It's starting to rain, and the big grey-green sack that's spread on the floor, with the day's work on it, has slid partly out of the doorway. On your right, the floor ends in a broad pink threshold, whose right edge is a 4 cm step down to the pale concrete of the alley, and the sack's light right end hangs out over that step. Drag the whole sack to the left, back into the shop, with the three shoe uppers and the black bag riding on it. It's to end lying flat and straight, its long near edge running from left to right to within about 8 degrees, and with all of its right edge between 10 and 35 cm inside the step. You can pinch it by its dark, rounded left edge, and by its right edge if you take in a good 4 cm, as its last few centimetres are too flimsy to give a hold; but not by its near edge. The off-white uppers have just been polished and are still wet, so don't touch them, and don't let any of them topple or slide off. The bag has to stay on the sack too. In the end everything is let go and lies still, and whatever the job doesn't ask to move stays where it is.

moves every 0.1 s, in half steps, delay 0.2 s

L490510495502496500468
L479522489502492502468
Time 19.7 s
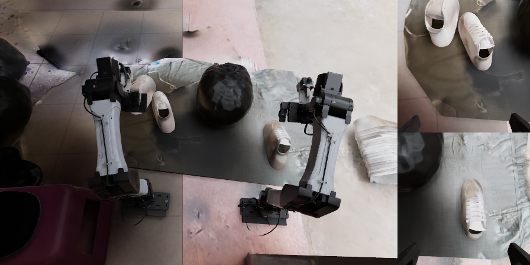C560 R598655362503587548600500493095 L449656371503589546600499496095

L469532484504488502483
L459530482510484503500
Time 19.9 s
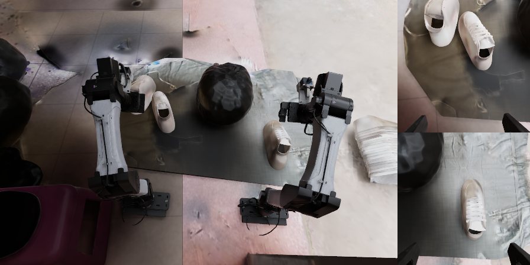C560 R598655362503587548600500493095 L449658371503589545600498496072

L451534481514482505500
L447542481516482505500
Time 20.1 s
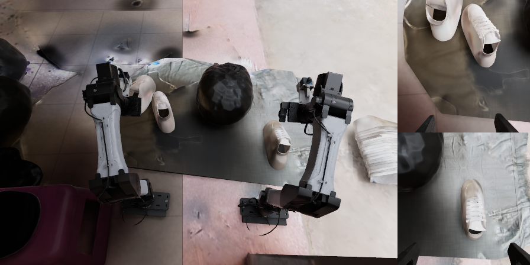C560 R598655362503587548600500493095 L446663368501590544600498502063

L443556481518478507500
L439564485520476507500
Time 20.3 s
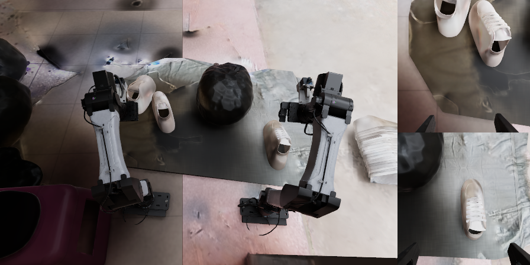C560 R598655362503587548600500493095 L443666366498589545600499506063

L439576487523474509500
L433580492525472509500
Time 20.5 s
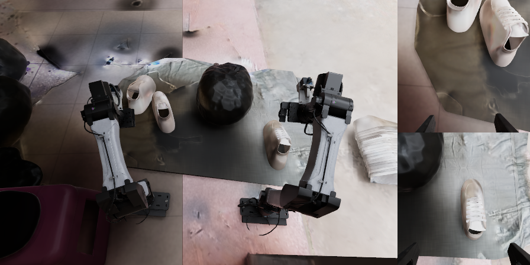C560 R598655362503587548600500493095 L437675362493588546599499516063

L438586496525472511500
L440586499527472511500
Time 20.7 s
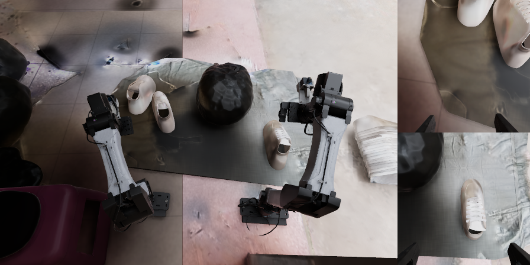C560 R598655362503587548600500493095 L434682359490588547598500522063

L446582507527472513500
L448578509527470513500
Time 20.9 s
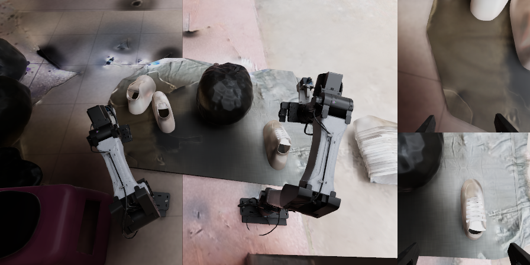C560 R598655362503587548600500493095 L429694356484586548595500531063

L453566515527470515500
L455558517527470515500
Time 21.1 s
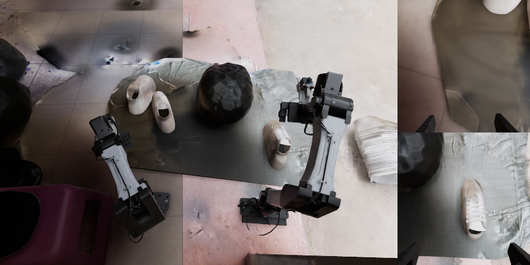C560 R598655362503587548600500493095 L427704354480585549593500538063

L459544518525472513500
L463534520525474513500
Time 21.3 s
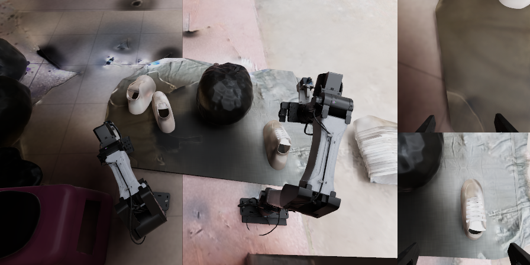C560 R598655362503587548600500493095 L426710354477584549591500542063

L467524520523478513500
L473524518519480511500
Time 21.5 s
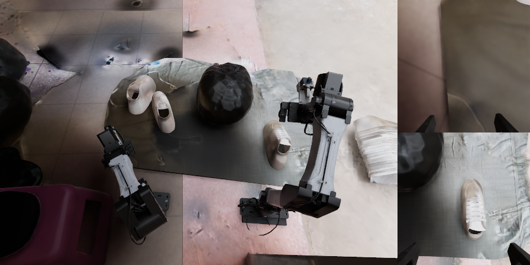C560 R598655362503587548600500493095 L424717354472581551587500549063

L477508517515486509500
L481494517512490507500
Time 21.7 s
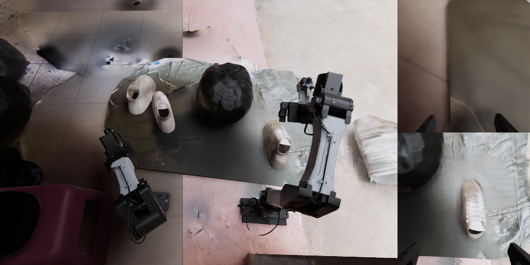C560 R598655362503587548600500493095 L422720354469580551585500552063

L485484515512494505500
L489486511510496503500
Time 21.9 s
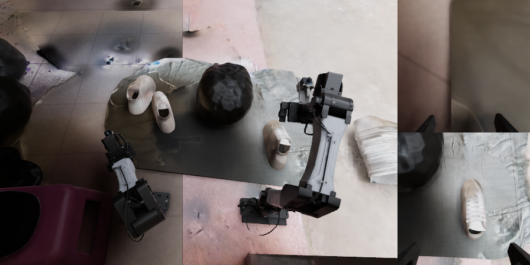C560 R598655362503587548600500493095 L422722354466579551584501554063

L492490506506496504500
L496492506506498502500
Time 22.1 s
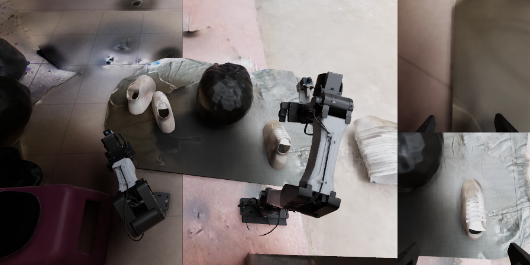C560 R598655362503587548600500493095 L421721355465577553583501555063

L496494504
L498496502
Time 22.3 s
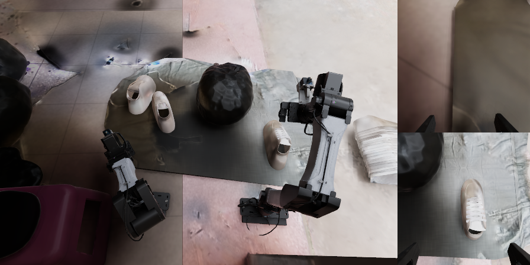C560 R598655362503587548600500493095 L420721355464576553583500556063

hold
hold
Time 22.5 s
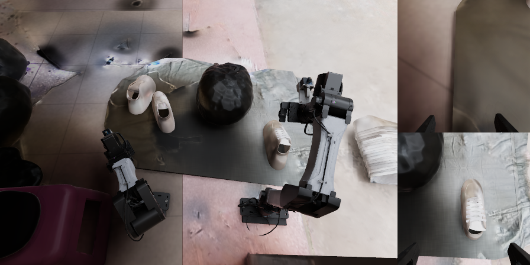C560 R598655362503587548600500493095 L420720356464576554583500556063

hold
hold
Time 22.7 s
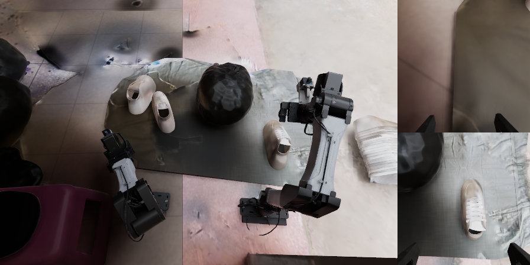C560 R598655362503587548600500493095 L420720356463575554583500556063

hold
L498518500
L498534500498502500500
L496548500
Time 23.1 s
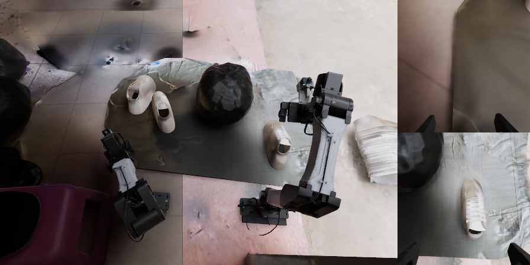C560 R598655362503587548600500493095 L420720356463575555583500556063

L492544502500504502500
L488524509504504504500
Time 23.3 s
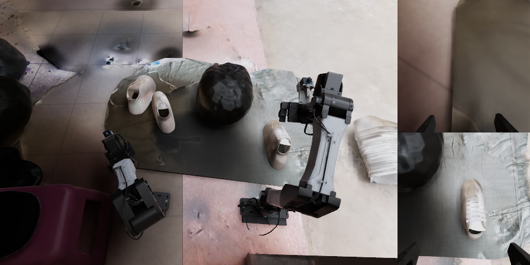C560 R598655362503587548600500493095 L421726355464577553583500556063

L489512513506504506500
L493508514506506506500
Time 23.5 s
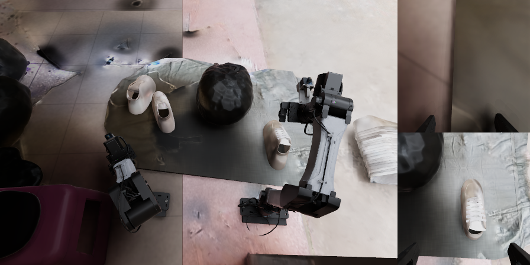C560 R598655362503587548600500493095 L420729354465578552582500557063

L495512510504504504500
L496514506
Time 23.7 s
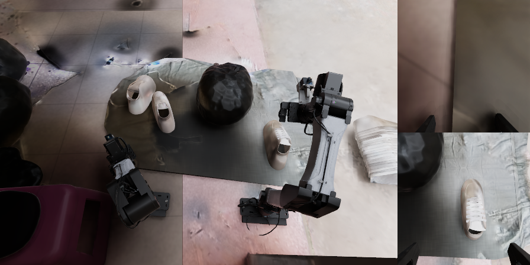C560 R598655362503587548600500493095 L420730355464577553582500557063

L496512508
L496512506
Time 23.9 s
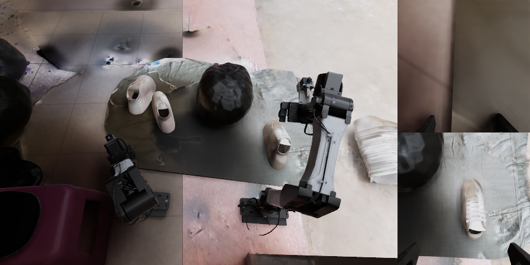C560 R598655362503587548600500493095 L420731355464577553583500556063

L498516506
L500516500
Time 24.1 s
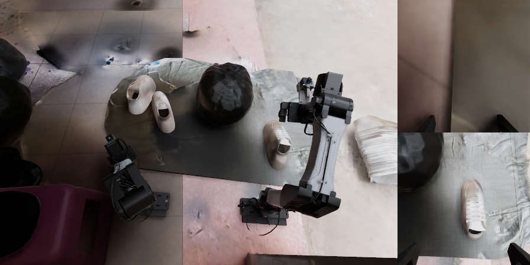C560 R598655362503587548600500493095 L419732355463576554583500556063

L504516496498504500460
L506516492494504498460
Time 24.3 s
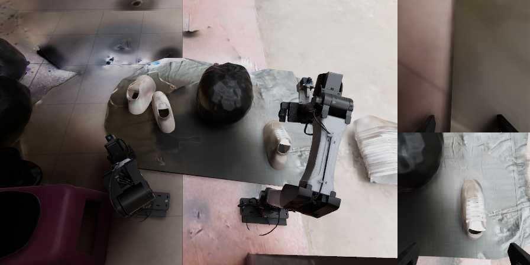C560 R598655362503587548600500493095 L418732357462574556583500556063

L505516490494502498460
L505516490492502496477
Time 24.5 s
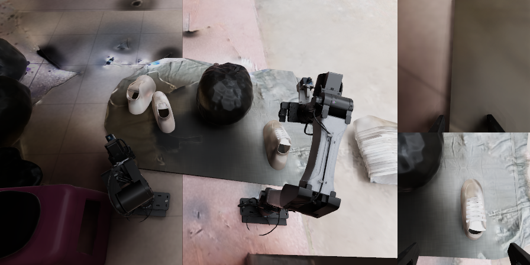C560 R598655362503587548600500493095 L419732357463573557583499556034

L507518490492502496490
L509516489492504496492
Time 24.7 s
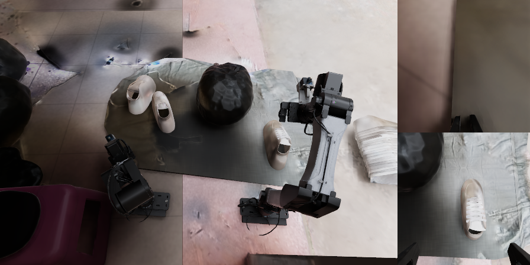C560 R598655362503587548600500493095 L418732357462573557583500556010

L507516490494504496492
L507516490494502494492
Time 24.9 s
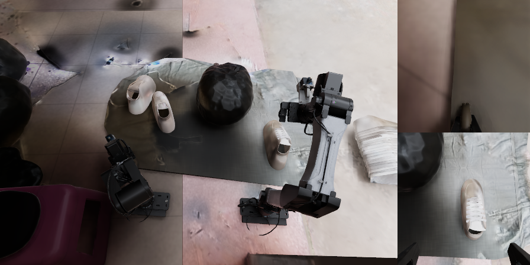C560 R598655362503587548600500493095 L418732357461573557583500556009

L510516491494502494492
L510516491492502496492
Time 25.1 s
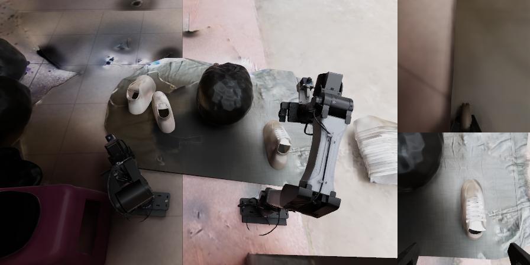C560 R598655362503587548600500493095 L418732357462573557583500556009

L509516489492502496492
L507516490492502496492
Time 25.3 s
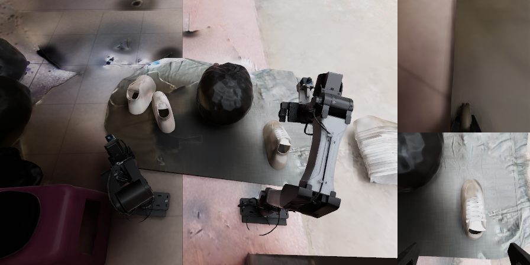C560 R598655362503587548600500493095 L418732357462573557583500556009

L507516490492502496492
L507516490492502496492
L507516490492502496492
L509516489494502496492
R510500493500500500480 L494490492494500498492
R517500487500500500480 L480464495494498500492
R523500483500500500490 L468438500494498502492
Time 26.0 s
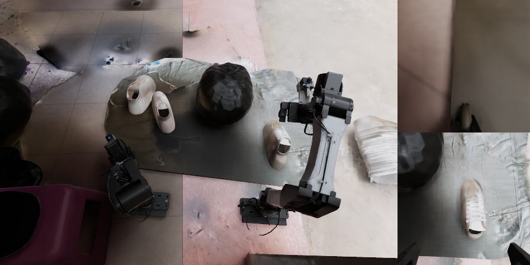C560 R598655362503587548600500493090 L418732357462573557583500555009

R525500477 L450424503494496508492
R524500471 L432418506497492514492
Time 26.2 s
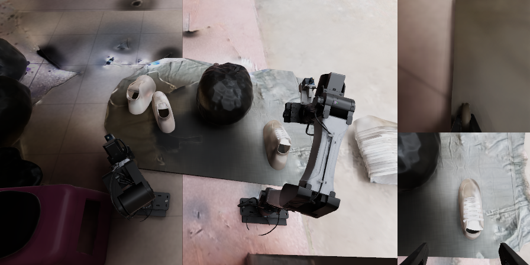C560 R601655362505587548600500491076 L418730357464574557584498555009

R516500471 L430426504497490516492
R518502465500494502500 L412438503497486522492
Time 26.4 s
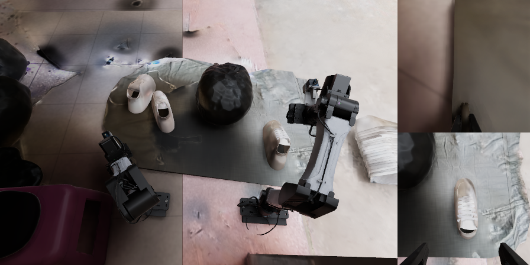C560 R604655360506587548599499489076 L417726358466574558585497553009

R524504461500494504500 L392444504498484528492
R535514450500496504500 L378452507498484528492
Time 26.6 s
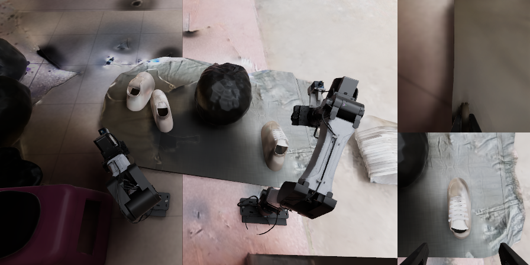C560 R607656358507588548599499488076 L415722359468574558585497552009

R539522448500494504500 L369448513502486530492
R535534448502490504500 L363440522506488534492
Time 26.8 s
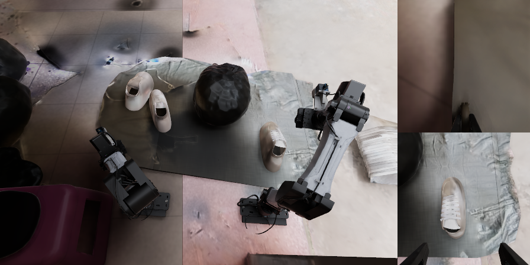C560 R613657354508588547599499486076 L411723359469577556586497551009

R531540452502488502500 L357434526508490536492
R513526473504486502500 L375430523510488537492
